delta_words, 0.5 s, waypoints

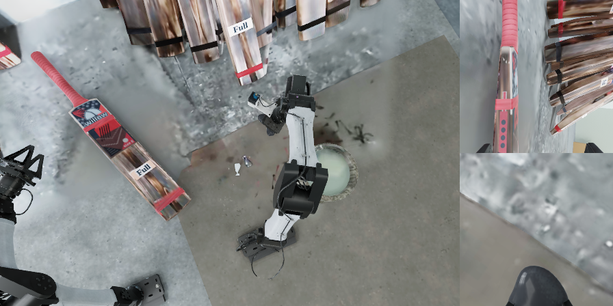R 133 871 280, -32 93 16, 52 3 85, 30. L -614 780 137, 28 32 91, 22 -94 26, 65. Camera 947, 0 98 18, 100 0 0

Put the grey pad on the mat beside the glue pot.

R right 54 down 30 near 10 tipaway 1 cw 7 tipright 1 close 5 L right 1 tipaway 0 open 1
